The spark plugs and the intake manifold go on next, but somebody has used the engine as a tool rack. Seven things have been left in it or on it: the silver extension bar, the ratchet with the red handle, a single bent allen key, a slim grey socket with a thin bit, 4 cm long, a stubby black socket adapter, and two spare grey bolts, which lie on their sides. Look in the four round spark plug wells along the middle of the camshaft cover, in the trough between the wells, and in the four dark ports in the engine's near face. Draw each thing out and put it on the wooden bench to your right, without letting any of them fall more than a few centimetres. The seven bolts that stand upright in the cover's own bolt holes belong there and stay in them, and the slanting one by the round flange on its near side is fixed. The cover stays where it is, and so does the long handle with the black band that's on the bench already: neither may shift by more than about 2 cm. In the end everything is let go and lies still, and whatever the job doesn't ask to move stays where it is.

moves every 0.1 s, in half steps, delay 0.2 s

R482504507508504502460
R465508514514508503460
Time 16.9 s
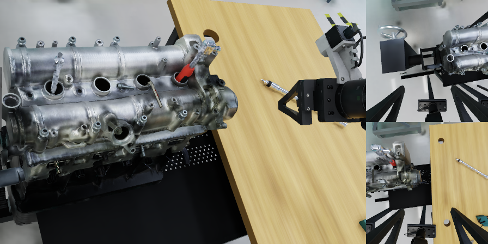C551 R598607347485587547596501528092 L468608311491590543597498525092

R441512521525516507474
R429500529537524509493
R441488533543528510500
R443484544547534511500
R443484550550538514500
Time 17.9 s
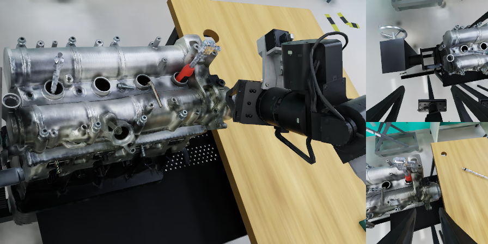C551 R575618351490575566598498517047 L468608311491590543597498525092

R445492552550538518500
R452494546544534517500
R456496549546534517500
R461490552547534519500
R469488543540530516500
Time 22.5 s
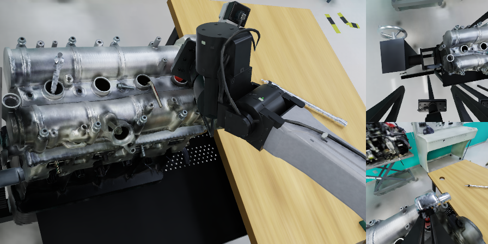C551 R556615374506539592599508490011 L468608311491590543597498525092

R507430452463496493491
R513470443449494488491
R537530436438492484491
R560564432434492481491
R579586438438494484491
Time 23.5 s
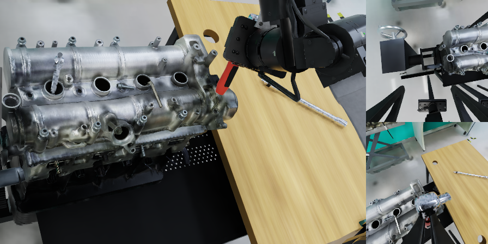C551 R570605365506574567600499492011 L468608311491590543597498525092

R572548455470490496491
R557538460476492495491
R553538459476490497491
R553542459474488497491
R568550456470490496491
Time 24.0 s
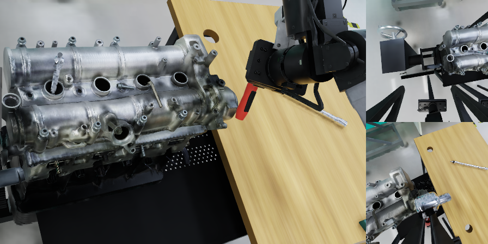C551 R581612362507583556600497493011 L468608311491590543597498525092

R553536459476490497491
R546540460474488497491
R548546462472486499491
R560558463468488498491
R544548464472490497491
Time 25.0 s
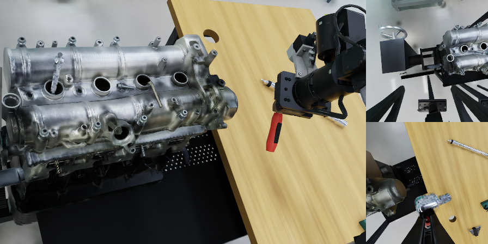C551 R603629359507595531600493500011 L468608311491590543597498525092

R532568480465488499491
R541580486460488498491
R534566482465492499491
R531560488467492500491
R532556494470490498491
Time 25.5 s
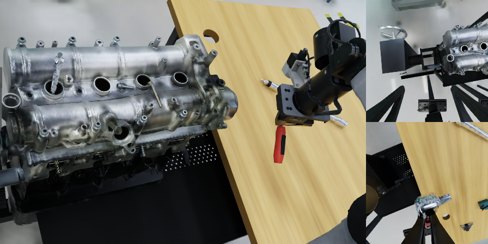C551 R612640360508598516600491504010 L468608311491590543597498525092

R543566500464492497491
R536552495470494498491
R536550493470492496491
R540548492469492494491
R549558497463492493491
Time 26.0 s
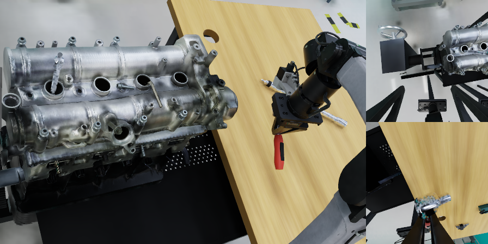C551 R620655363508600498599493509010 L468608311491590543597498525092

R540550485464494495491
R537552477462494495491
R536548472462492495491
R537550477462492495491
R530542469464494497491
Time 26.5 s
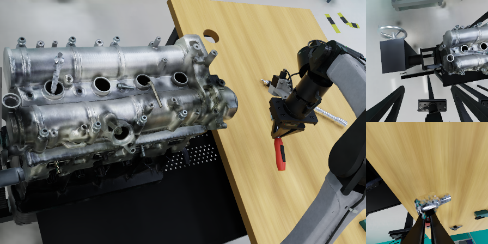C551 R628666369510599488599492513010 L468608311491590543597498525092

R520536461466496497491
R510526459470496498491
R506524458474496499491
R506524458474496499491
R506522460476498497491
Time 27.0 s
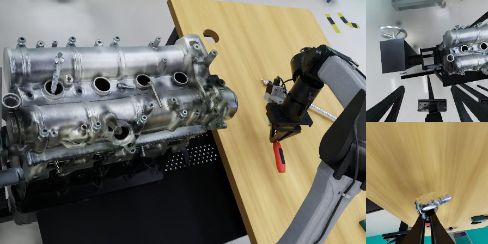C551 R633675371512597479598491515010 L468608311491590543597498525092

R507522463478498498491
R505514464480498498491
R505514466482498499491
R503518466482498499491
R503524466482500499491
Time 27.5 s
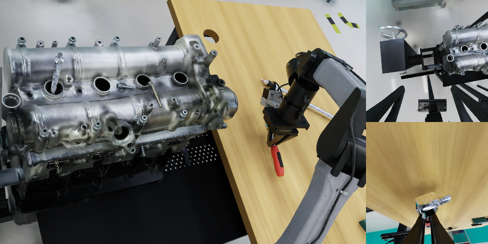C551 R633678370512596476598492517010 L468608311491590543597498525092

R501522464482500499491
R501518462480500498491
R500514459480500498491
R500514457480500500491
R500512457480500500491
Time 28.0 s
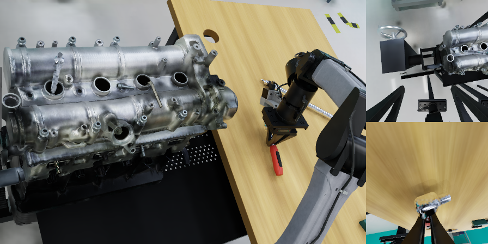C551 R634680371513597477598491517010 L468608311491590543597498525092

R500512457480500500491
R500510459480500500491
R497506465484500501518
R497500473488500500518
R498496481492500500514
R498496491
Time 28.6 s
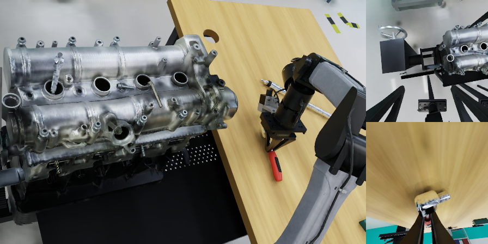C551 R634682368513595471598492517020 L468608311491590543597498525092

R498496498
hold
R499498504
R499498504
R499498504
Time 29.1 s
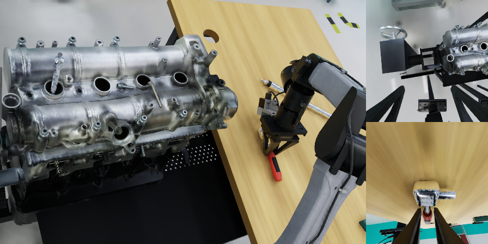C551 R634682366513594468598492518027 L468608311491590543597498525092

R499500504
R499498504
R499498504
R499500504
R499500504
R499498504
R499498504
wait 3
R497482506
R497464507
R480432500510498502519
R463404489517496505519
R437382465528492512510
R414372449538488515500
R397380445543486519500
R392396459549484520500
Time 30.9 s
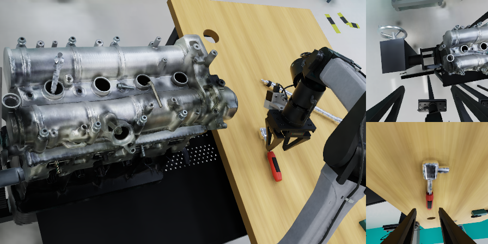C551 R630669362512596475598493518046 L468608311491590543597498525092

R392408471551484520500
R391412473553486520500
R389410474555488523500
R387406472555490523500
R387404474554492525500
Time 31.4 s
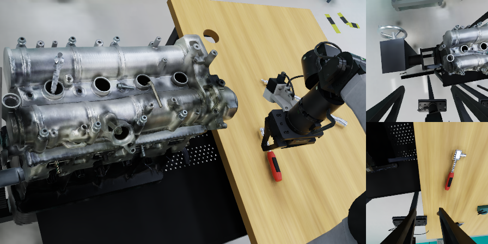C551 R610648349503600502596496529046 L468608311491590543597498525092

R387406472552492524500
R390408470550494526500
R389408472552494526500
R398422482548498526500
R408434492544500523500
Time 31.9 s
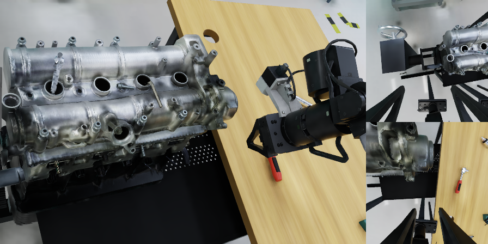C551 R589629338490595531592497539046 L468608311491590543597498525092

R418444504543504521500
R416450512543506521500
R411450515546506523500
R411446519548506526500
R408448525550508528500
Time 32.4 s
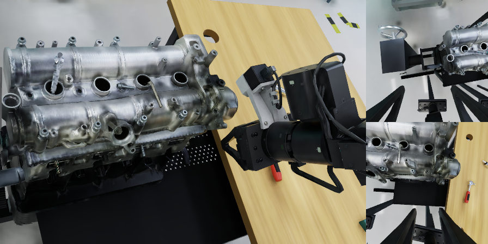C551 R573622331479587544588497547046 L468608311491590543597498525092

R403448528549508530500
R399450527549506530500
R423452532541508528500
R418458533539508528500
R409462529539506530500
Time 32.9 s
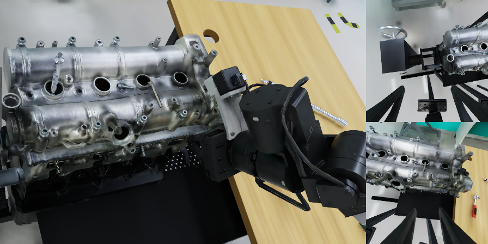C551 R555619328470574560585492552046 L468608311491590543597498525092

R392464522541502530500
R410462521535504529500
R410456523537504532500
R406452521538504534500
R391456514542500535500
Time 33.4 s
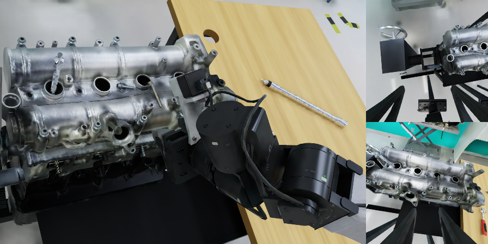C551 R541619329465562570583488554046 L468608311491590543597498525092

R410458513535500531500
R411454515537500532500
R408446515539500532500
R395454508541496530500
R413456506533498529500
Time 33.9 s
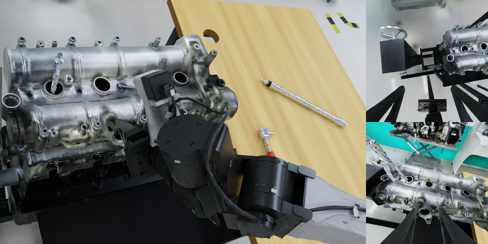C551 R526619330457548577583486554046 L468608311491590543597498525092

R416452512533498531500
R417446519532498533500
R411452517533498531500
R435454510525498527500
R448446516521500529500
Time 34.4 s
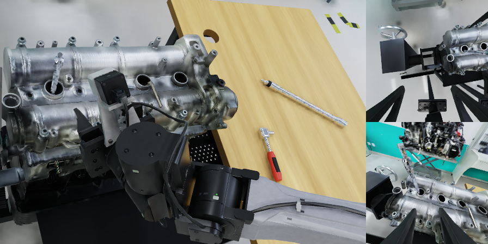C551 R512620331452535581581482556046 L468608311491590543597498525092

R457440524517500530500
R456446528515502527500
R456448528513500525500
R462444527512500525500
R467444522512500525500
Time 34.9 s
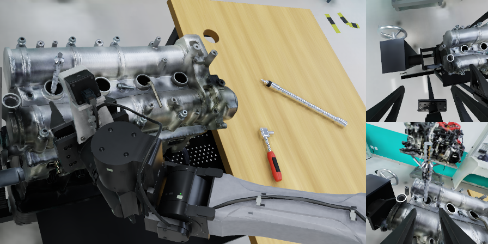C551 R503622333449527582580479557046 L468608311491590543597498525092

R468444520509498526500
R468446518510498524500
R470448521508498524500
R470448521508498524500
R473450515508498524500
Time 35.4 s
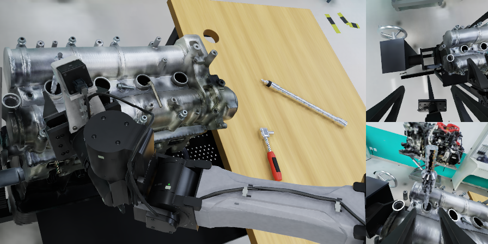C551 R500622337450525583580478556046 L468608311491590543597498525092

R475450512508498524500
R478450508508498522500
R478448506508498522500
R478448506508498522500
R478448506508498522500
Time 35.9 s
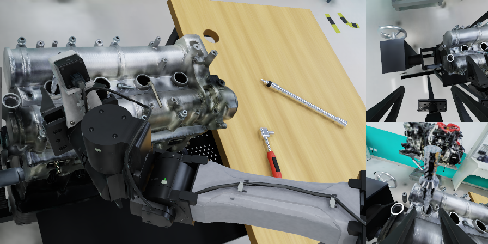C551 R499622339449526582580479556046 L468608311491590543597498525092

R482454507508500522500
R489464506507500518500
R493476505504500513500
R496484501502500509500
R496490499
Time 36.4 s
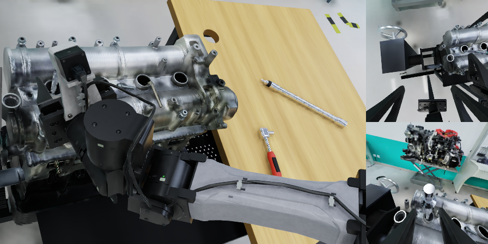C551 R497618339448520583581482556046 L468608311491590543597498525092

R498496500
hold
hold
hold
R500502498500500500460
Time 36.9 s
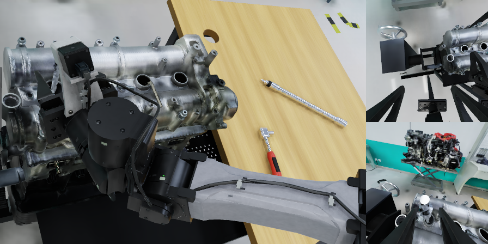C551 R496615340447517583582485556046 L468608311491590543597498525092

R500502498500500500460
R500502498500500500476
R500502498500500500490
R500502498500500500490
R500502498500500500490
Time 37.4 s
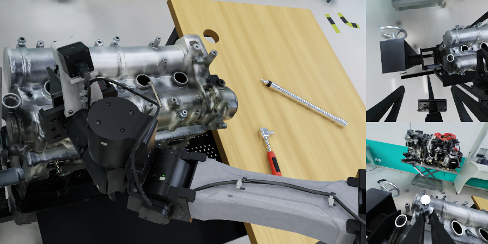C551 R496615340447517583582485556011 L468608311491590543597498525092

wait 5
R500488498
R501474494
R502446488
R503416482
R508394477
R517388473
R549396477494504499490
R577398480488506500490
R604416490482508499490
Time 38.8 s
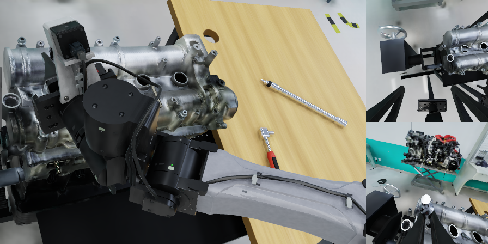C551 R494606338447518583581483556011 L468608311491590543597498525092

R617436496480510498490
R620460501478508496490
R593478504481506494490
R589482501481506494490
R593478496478504496490
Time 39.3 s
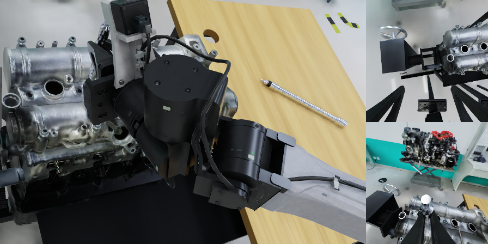C551 R507593336449524583583487555011 L468608311491590543597498525092

R609472497476506495490
R595466496482506501490
R597470494482506501490
R599488493478504498490
R609496495474506495490
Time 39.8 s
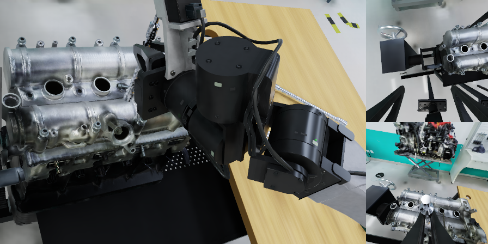C551 R521591339454536581584489552011 L468608311491590543597498525092

R615500494472508497490
R614504488470508498490
R609512486468506496490
R603526483466506495490
R597534482466504495490
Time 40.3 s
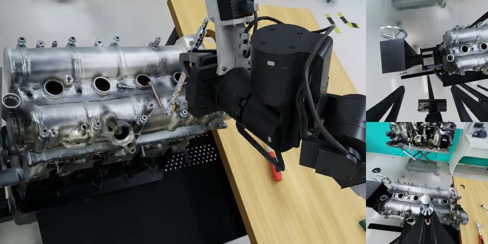C551 R538592341460548578587493549011 L468608311491590543597498525092

R596542478466504495490
R570530475474502497490
R567540472474500495490
R568554474471500492490
R583564480467504490490
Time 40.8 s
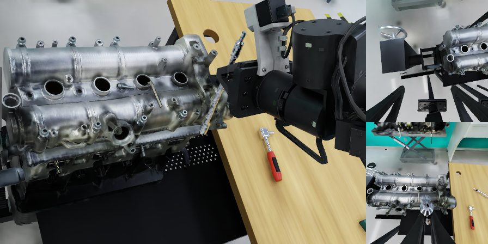C551 R556598344467563570590500543011 L468608311491590543597498525092

R568550474473500491490
R563550469473498493490
R565554470471498492490
R579562472467500492490
R561550469471498492490
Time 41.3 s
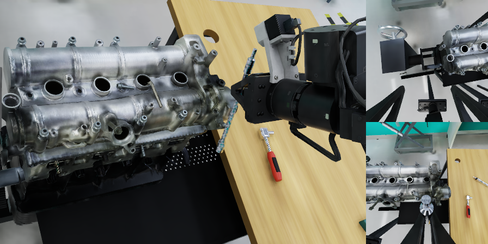C551 R568607345473575561592503538011 L468608311491590543597498525092

R555552468471496492490
R555558468467496492490
R568572473461498490490
R554562472465498491490
R551564469465496493490
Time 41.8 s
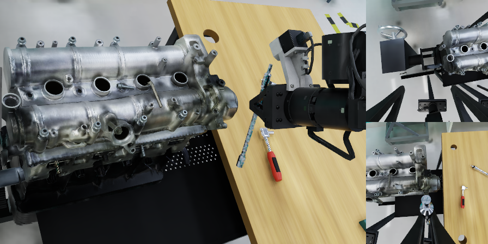C551 R581615346479583552595504532011 L468608311491590543597498525092

R553564468464496495490
R567572468460500494490
R549560467464498495490
R546560464464496495490
R548558464462498497490
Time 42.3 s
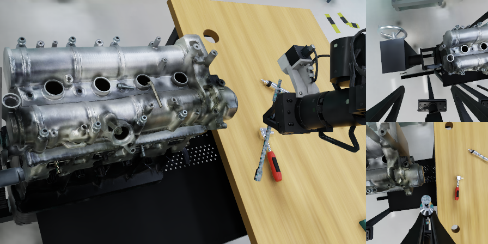C551 R594625348485591539596504527011 L468608311491590543597498525092

R564566466458502496490
R546556462462500497490
R544552462464498497490
R548552460464498497490
R564562464460502496490
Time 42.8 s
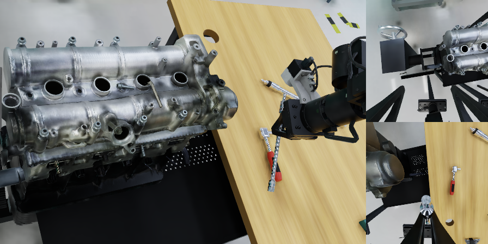C551 R605635350490596526597504523011 L468608311491590543597498525092

R550550461464502497490
R548546460464500495490
R552542463464500495490
R565550468462502495490
R553536468466502495490
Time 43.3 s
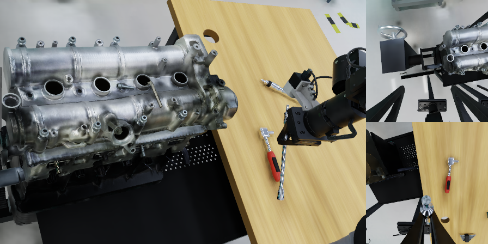C551 R616645351492599513598505520011 L468608311491590543597498525092

R553530469469502494490
R554528474471502494490
R566536476467504494490
R553530469468502496490
R552528471468502496490
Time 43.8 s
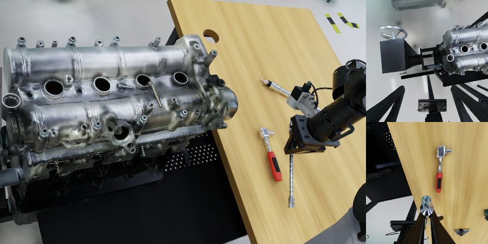C551 R628656353496600499599504515011 L468608311491590543597498525092

R554526474468502496490
R566534476464504495490
R550528465466502497490
R544530460464502497490
R542528461464502499490
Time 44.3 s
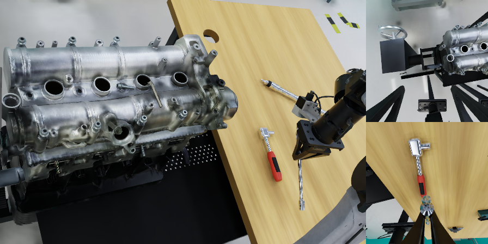C551 R640664355499599489599502511011 L468608311491590543597498525092

R547530466464502499490
R535524456465502501490
R518518449467500502490
R506512448471498503490
R503512454473498505490
